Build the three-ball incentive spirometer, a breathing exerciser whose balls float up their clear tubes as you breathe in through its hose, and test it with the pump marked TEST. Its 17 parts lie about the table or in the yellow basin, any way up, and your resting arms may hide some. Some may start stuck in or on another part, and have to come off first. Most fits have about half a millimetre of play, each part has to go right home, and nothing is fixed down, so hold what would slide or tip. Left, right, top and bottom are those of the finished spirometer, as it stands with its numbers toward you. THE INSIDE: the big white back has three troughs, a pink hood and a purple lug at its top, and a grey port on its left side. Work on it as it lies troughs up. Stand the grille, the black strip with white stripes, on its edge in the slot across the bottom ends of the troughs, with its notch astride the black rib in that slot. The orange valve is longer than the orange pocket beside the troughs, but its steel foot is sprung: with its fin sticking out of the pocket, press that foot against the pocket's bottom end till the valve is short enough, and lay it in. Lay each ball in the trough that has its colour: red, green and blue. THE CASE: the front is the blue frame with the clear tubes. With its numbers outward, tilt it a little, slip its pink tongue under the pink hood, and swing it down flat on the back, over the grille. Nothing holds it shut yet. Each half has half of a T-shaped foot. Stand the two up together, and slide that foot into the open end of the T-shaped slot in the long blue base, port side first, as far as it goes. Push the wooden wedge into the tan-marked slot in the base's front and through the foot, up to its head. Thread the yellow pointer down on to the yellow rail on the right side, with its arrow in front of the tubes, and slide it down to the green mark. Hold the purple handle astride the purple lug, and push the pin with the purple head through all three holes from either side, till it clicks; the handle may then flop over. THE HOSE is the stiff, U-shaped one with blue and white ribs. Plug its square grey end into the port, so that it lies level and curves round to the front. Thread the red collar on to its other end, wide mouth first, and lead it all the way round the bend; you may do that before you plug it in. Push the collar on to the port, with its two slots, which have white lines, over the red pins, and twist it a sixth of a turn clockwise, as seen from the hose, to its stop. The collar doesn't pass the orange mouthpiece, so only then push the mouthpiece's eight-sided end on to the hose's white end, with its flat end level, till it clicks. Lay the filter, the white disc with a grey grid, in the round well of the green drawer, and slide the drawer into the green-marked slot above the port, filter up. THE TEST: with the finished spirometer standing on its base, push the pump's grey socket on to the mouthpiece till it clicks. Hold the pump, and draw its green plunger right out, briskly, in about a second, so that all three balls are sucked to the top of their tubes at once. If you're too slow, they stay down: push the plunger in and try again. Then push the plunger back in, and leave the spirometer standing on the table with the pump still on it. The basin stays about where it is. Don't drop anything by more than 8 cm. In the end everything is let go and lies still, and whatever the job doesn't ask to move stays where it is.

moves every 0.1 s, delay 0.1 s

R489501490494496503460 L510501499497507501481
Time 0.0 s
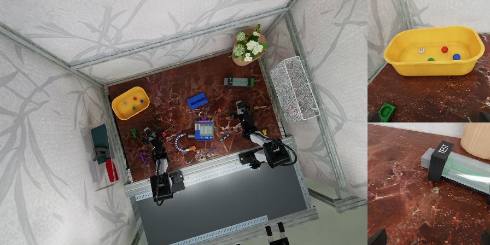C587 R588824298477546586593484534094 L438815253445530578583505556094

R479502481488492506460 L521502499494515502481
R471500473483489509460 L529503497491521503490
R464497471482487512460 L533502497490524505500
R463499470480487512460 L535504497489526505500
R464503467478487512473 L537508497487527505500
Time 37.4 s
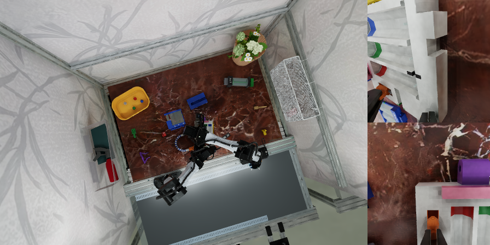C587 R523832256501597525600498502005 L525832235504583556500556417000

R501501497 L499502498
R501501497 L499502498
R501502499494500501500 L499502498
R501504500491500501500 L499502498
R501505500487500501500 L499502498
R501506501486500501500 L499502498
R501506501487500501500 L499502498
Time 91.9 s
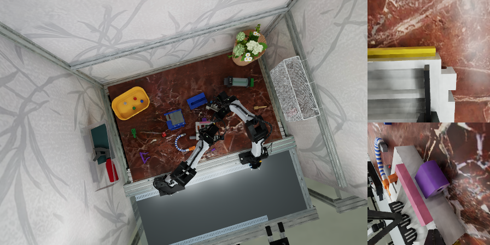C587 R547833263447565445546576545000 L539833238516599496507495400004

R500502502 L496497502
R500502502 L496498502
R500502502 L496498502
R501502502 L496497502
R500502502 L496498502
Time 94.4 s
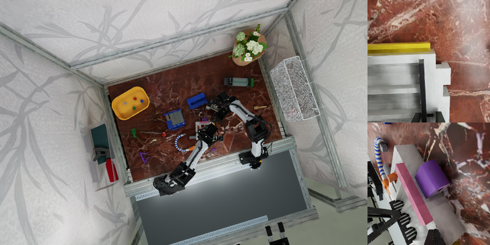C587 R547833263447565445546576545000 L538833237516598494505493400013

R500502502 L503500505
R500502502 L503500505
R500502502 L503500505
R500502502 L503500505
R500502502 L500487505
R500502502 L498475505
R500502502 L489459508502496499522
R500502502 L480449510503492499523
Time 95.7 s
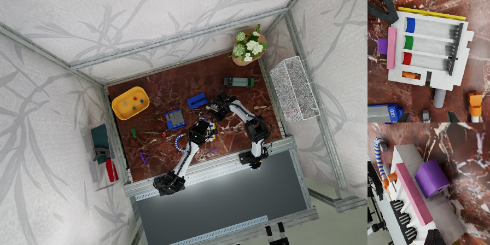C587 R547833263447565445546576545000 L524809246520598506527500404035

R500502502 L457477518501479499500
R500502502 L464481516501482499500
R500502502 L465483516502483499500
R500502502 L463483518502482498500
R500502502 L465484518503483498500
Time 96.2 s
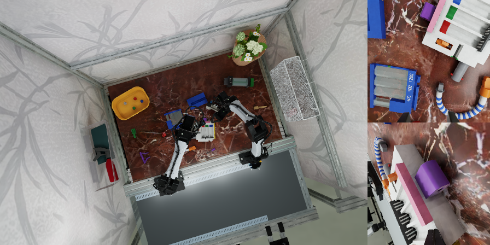C587 R547833263447565445546576545000 L507801254519597512551501414035

R500502502 L464485519503482498500
R500502502 L464487520503482498500
R500502502 L467489519503483498500
R500502502 L465492521503483498500
R500502502 L464497521503482498500
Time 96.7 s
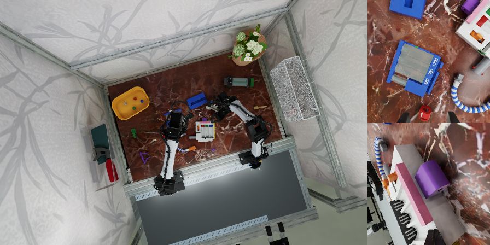C587 R547833263447565445546576545000 L492795260518596521570503428035

R500502502 L466500521502483499500
R500502502 L464504523502482499500
R500502502 L463506527502482498500
R500502502 L465507526502483498500
R500502502 L463509528503482498500
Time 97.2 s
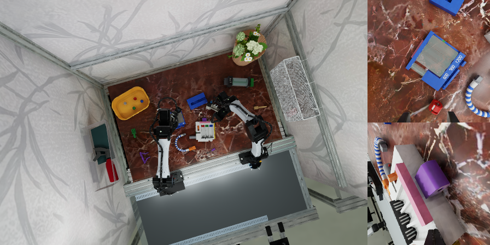C587 R547833263447565445546576545000 L478792265514595528584503446035

R500502502 L463510529503481498500
R500502502 L465510528503483499500
R500502502 L462512529504482499500
R500502502 L460514529504481499500
R500502502 L462514528504482499500
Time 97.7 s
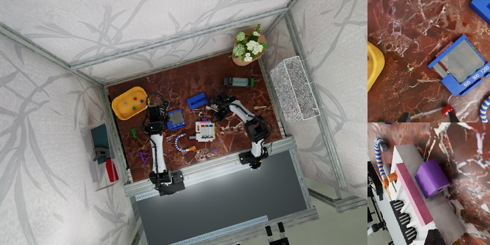C587 R547833263447565445546576545000 L465794272510594533594502466035

R500502502 L460516530504482499500
R500502502 L460518530504481499500
R500502502 L461519529505482499500
R500502502 L459521528505481499500
R500502502 L458523528505481499500
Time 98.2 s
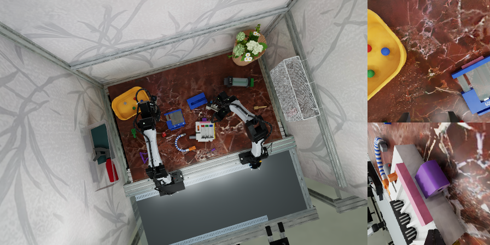C587 R547833263447565445546576545000 L451799279503593537599501488035

R500502502 L459522529505481499500
R500502502 L458525530505481499500
R500502502 L458526529505481499500
R500502502 L457528529505481499500
R500502502 L457530527505481499500
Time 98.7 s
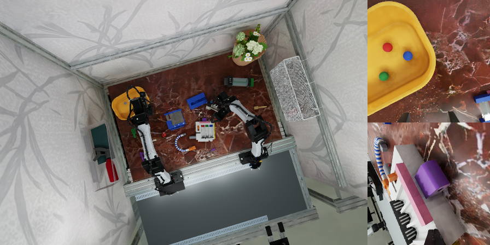C587 R547833263447565445546576545000 L438806286497591540599499510035

R500502502 L458532527505482500500
R500502502 L460533525504483500500
R500502502 L468527521504486500500
R500502502 L473525518504488501500
R500502502 L477523514503490501500
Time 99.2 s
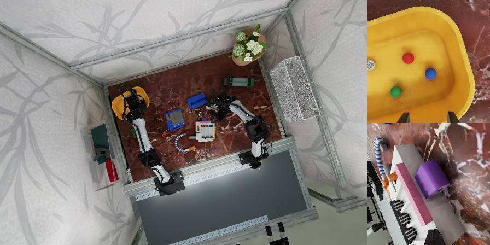C587 R547833263447565445546576545000 L426815293491590542596496529035

R500502502 L478523515503492501500
R500502502 L479523514503493501500
R500502502 L480523511502493501500
R500502502 L482521509502494501500
R500502502 L484519509502495501500
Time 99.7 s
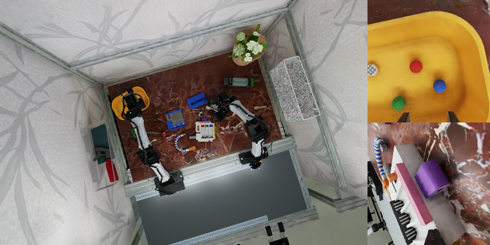C587 R547833263447565445546576545000 L422820295488590542593495537035

R500502502 L484518509502495501500
R500502502 L484518509502495502500
R500502502 L484519509502495502500
R500502502 L486517507501496502500
R500502502 L488515506501497501500
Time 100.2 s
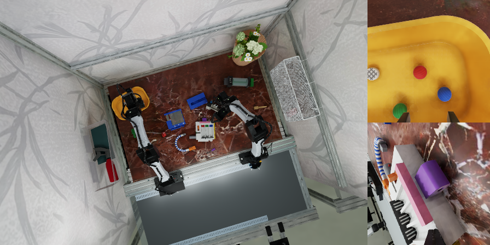C587 R547833263447565445546576545000 L420823297487589543591494540035

R500502502 L489513506
R500502502 L490512505
R500502502 L490513505
R500502502 L491514504
R500502502 L492513503
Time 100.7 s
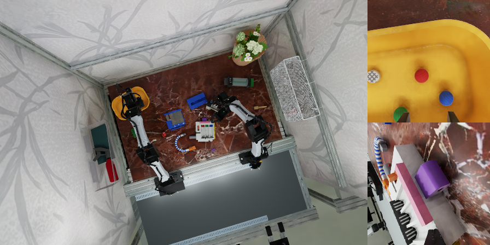C587 R547833263447565445546576545000 L419824297486589543591494541035

R500502502 L494507502
R500502502 L497501502
R500502502 L499497502
R500502502 L500498501
R500502502
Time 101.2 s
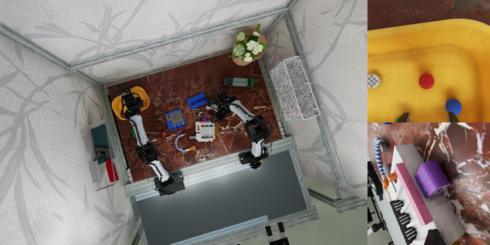C587 R547833263447565445546576545000 L417827298485589543590495542035

R500502502
R500502502
R500502502
R500502502
R500502502
R500502502
R500502502 L498509504
R500502502 L495516508
R500502502 L494519510
R500502502 L494523509
R500502502 L494522507
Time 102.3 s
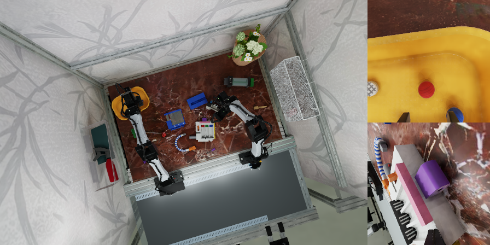C587 R547833263447565445546576545000 L416830300485589544590495542035

R500502502 L494518507
R500502502 L494514507
R500502502 L495511505
R500502502 L496511505
R500502502 L496512505
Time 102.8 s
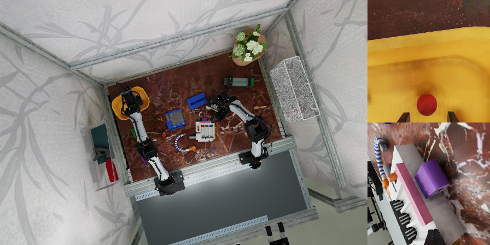C587 R547833263447565445546576545000 L415835302485589543590495542035

R500502502 L496513505
R500502502 L497513504
R500502502 L497511502
R500502502 L498508501
R500502502 L498506501
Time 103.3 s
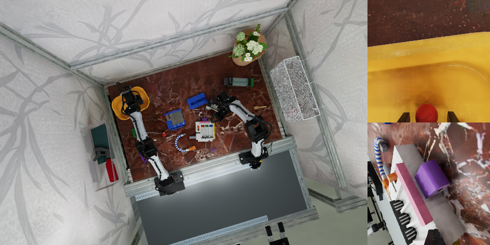C587 R547833263447565445546576545000 L414837304485589543590495542035

R500502502 L498505501
R500502502 L498506501
R500502502 L498506501
R500502502 L498505500
R500502502 L499504500
R500502502
R500502502
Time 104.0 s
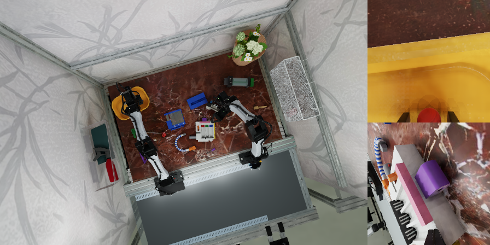C587 R547833263447565445546576545000 L413839304485589543590495543035

R500502502
R500502502
R500502502
R500502502 L501500500500500501480
R500502502 L501500500500500501480
R500502502 L501500500500500500489
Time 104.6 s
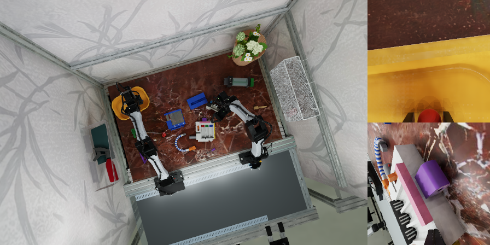C587 R547833263447565445546576545000 L413839304484589544590495543023

R500502502 L502501499500501500495
R500502502 L502501499500501500495
R500502502 L502501498499500500495
R500502502 L502500498499500500505
R500502502 L502500498
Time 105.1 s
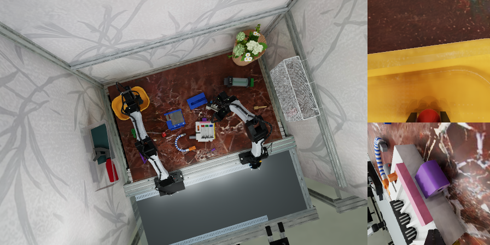C587 R547833263447565445546576545000 L413839304484588544590495543021

R500502502 L502500498
R500502502 L501500497
R500502502 L501500497
R500502502 L501500497
R500502502 L501500498
R500502502 L501501497
R500502502 L500500497
R500502502 L501501497
R500502502 L500501497
R500502502 L501500498
R500502502 L500501497
R500502502 L504484490
R500502502 L507466483
R500502502 L507448485
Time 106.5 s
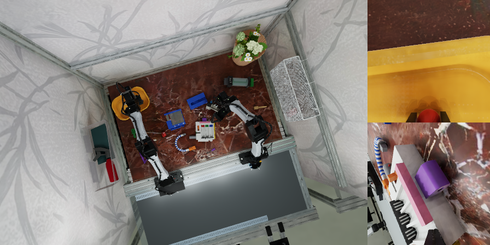C587 R547833263447565445546576545000 L414839302485589542590495543021

R500502502 L503430496504500501500
R500502502 L508427496506505503500
R500502502 L517430488506509504500
R500502502 L527446478504514504500
R500502502 L531461477503516504500
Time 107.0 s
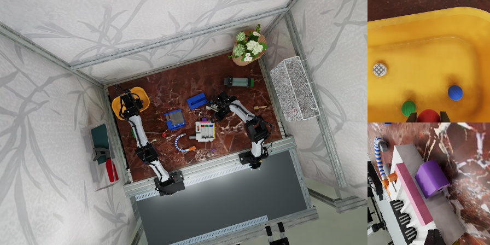C587 R547833263447565445546576545000 L418822292486592537592497540021

R500502502 L533474482503518504500
R500502502 L534480487504519504500
R500502502 L534480490505520504500
R500502502 L532477493507519504500
R500502502 L532475494507520504500
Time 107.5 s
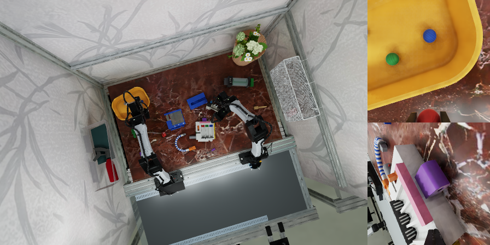C587 R547833263447565445546576545000 L432818277492595531598501521021

R500502502 L533476494507520504500
R500502502 L532479495507519503500
R500502502 L534481494506519503500
R500502502 L536483494505520503500
R500502502 L534484495505519502500
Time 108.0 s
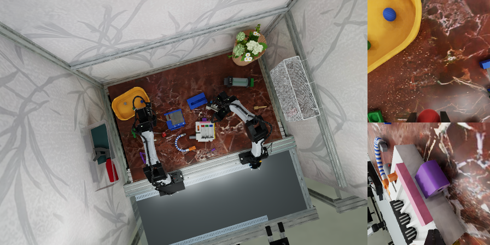C587 R547833263447565445546576545000 L444815268496596529600504499021

R500502502 L535485494505519502500
R500502502 L536487491504519502500
R500502502 L534488492503518502500
R500502502 L536488493503519502500
R500502502 L537490493502519502500
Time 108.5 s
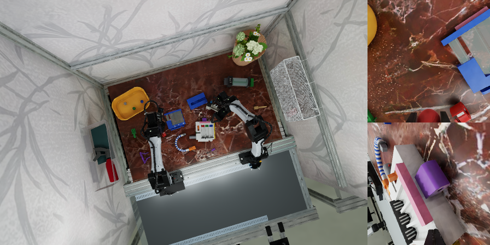C587 R547833263447565445546576545000 L458814261500597526597506475021

R500502502 L533491493502517501500
R500502502 L534492492502517501500
R500502502 L536493492502518502500
R500502502 L533493494502516502500
R500502502 L536494495501518502500
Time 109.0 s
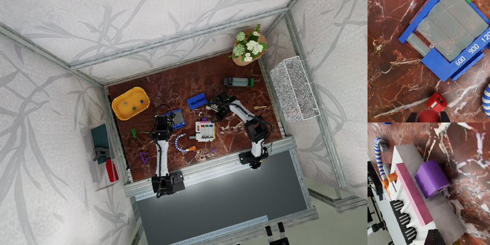C587 R547833263447565445546576545000 L472814254503598521588507454021

R500502502 L536495494501518501500
R500502502 L532496495501516501500
R500502502 L535497495501517501500
R500502502 L537498496501517501500
R500502502 L533497498501515500500
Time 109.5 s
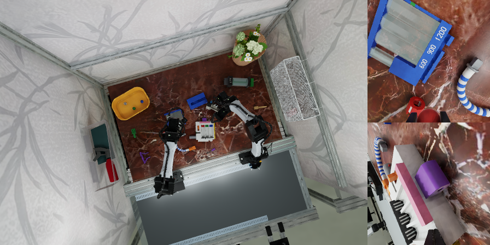C587 R547833263447565445546576545000 L485815249504599515576507435021

R500502502 L536500497500516500500
R500502502 L538502497499517501500
R500502502 L533503500500515501500
R500502502 L538506501499517500500
R500502502 L539507503499517500500
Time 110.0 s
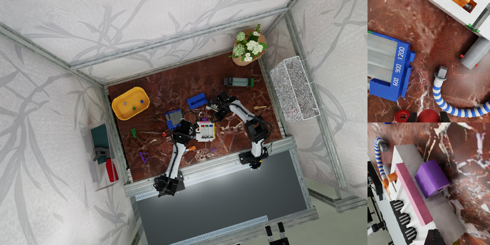C587 R547833263447565445546576545000 L499817245504599510559505419021

R500502502 L535505506499515500500
R500502502 L540505507499517500500
R500502502 L542506507499517500500
R500502502 L538506507499515499500
R500502502 L540509506498516499500
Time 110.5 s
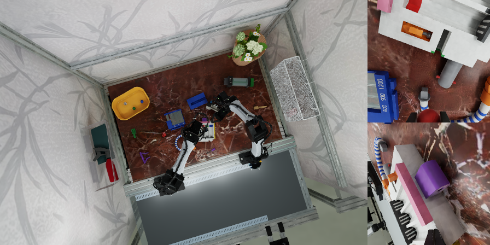C587 R547833263447565445546576545000 L512821244502600504540502408021

R500502502 L538509507498516499500
R500502502 L538508509498515499500
R500502502 L536509509499514499500
R500502502 L530508509499511498500
R500502502 L525507510499509498500
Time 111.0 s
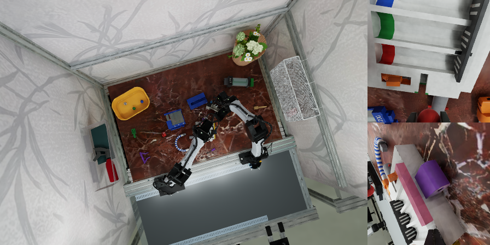C587 R547833263447565445546576545000 L524825244500600499522499402021

R500502502 L521506510499508498500
R500502502 L520505509499507498500
R500502502 L519504508499506498500
R500502502 L518504507499505498500
R500502502 L518504507500505497500
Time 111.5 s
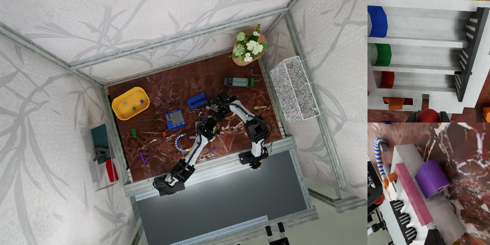C587 R547833263447565445546576545000 L528828246498600497514497401021

R500502502 L518505507500505497500
R500502502 L516504506500504497500
R500502502 L515503507500503497500
R500502502 L512501506500502497500
R500502502 L511501506500501497500
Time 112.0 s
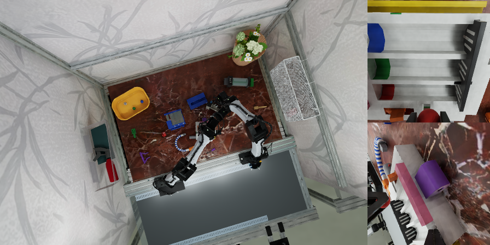C587 R547833263447565445546576545000 L531829247497600496510497401021

R500502502 L511501506500501497500
R500502502 L511501506500501497500
R500502502 L510501505500501497500
R500502502 L507501502
R500502502 L505500500
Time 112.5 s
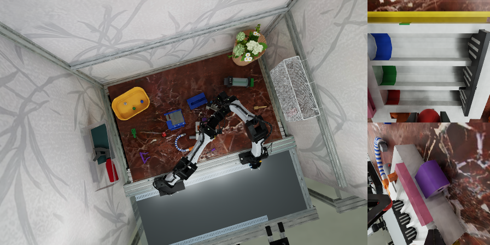C587 R547833263447565445546576545000 L532829248499600496509497400021

R500502502 L503500501
R500502502 L502500501
R500502502
R500502502
R500502502
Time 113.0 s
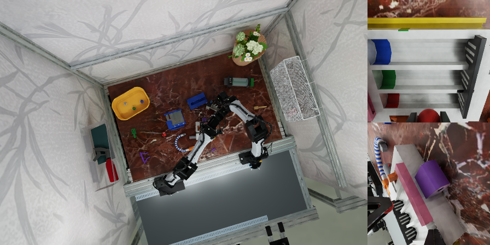C587 R547833263447565445546576545000 L533829248500600496509496400021

R500502502
R500502502
R500502502
R500502502 L499505500
R500502502 L499509499
R500502502 L499511498
R500502502 L498511497
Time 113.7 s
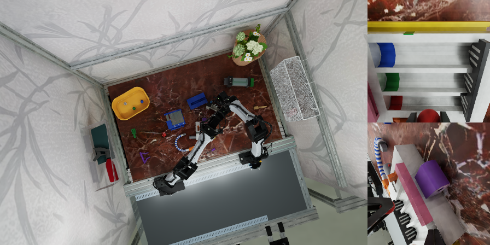C587 R547833263447565445546576545000 L534830249501600497509497400021

R500502502 L497512496
R500502502 L497512496
R500502502 L497513495
R500502502 L497514495
R500502502 L497511496
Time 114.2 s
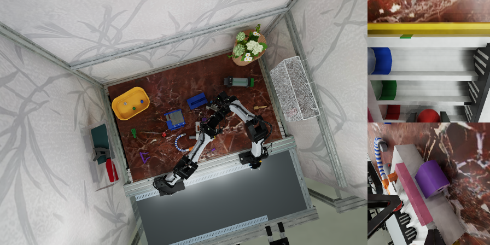C587 R547833263447565445546576545000 L534833249501600497509497400021

R500502502 L497508496
R500502502 L497507496
R500502502 L497507496
R500502502 L497506496
R500502502 L498506497
R500502502 L498505498
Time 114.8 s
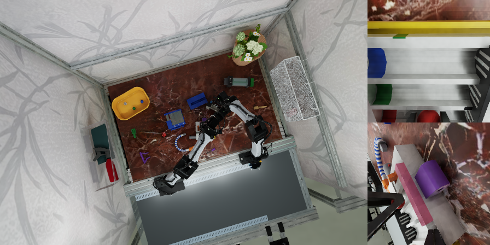C587 R547833263447565445546576545000 L533834248500600497509497400021

R500502502 L499502498
R500502502
R500502502
R500502502
R500502502
R500502502
R500502502 L500499499500499500514
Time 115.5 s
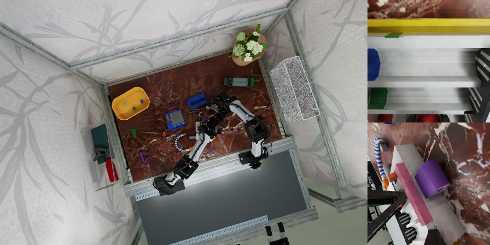C587 R547833263447565445546576545000 L533835248500600497509497400021

R500502502 L500499499500499500509
R500502502
R500502502
R500502502 L499485500
R500502502 L498471501
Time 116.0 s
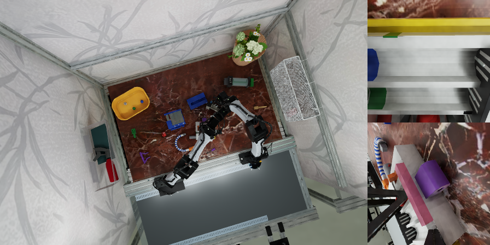C587 R547833263447565445546576545000 L533835247500600496509496400030

R500502502 L486456506501493500506
R500502502 L474444512503487498506
R500502502 L463446514504482498500
R500502502 L455451516505479498500
R500502502 L460462514504481499500
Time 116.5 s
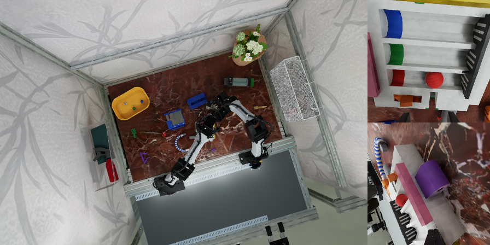C587 R547833263447565445546576545000 L527824249501600496520496402035

R500502502 L462469513504482499500
R500502502 L461471514504481499500
R500502502 L464472514504483499500
R500502502 L462470515505482499500
R500502502 L461470515506481499500
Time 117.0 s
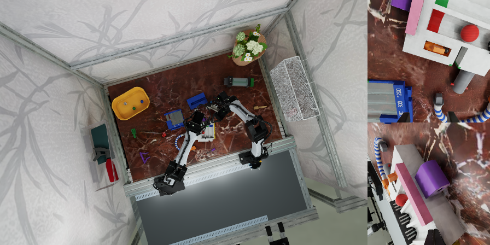C587 R547833263447565445546576545000 L512818253502600498542497409035

R500502502 L466471514506483499500
R500502502 L463471515506482499500
R500502502 L461472516506481499500
R500502502 L465475514506483499500
R500502502 L462475514506482499500
